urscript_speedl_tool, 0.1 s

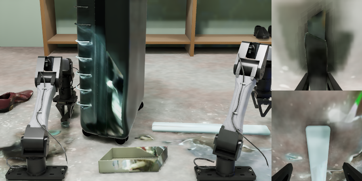R 532 557 1359, -1 100 0, -9 -1 -100, 92. L -328 647 1509, 0 100 -2, 99 -1 -15, 30. Camera 663, 0 33 94, 100 0 0

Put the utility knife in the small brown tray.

speedl(in_tool([0.000, 0.000, 0.000, 0.00, 0.00, 0.00]), a=5) # right
rq_move(0) # right
speedl(in_tool([-0.023, 0.001, -0.134, 0.00, 0.00, 0.00]), a=5) # left
rq_move(197) # left
